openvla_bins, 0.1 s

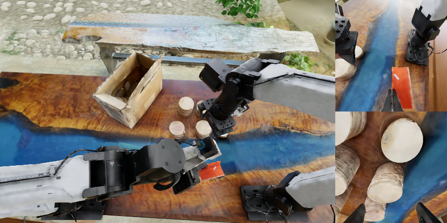R 137 48 545, -17 52 84, 36 82 -44, 72. L 92 143 419, 82 15 55, 25 78 -57, 1. Camera 580, 1 -46 -89

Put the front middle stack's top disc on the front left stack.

128 129 130 128 128 128 195 128 128 128 128 128 128 0
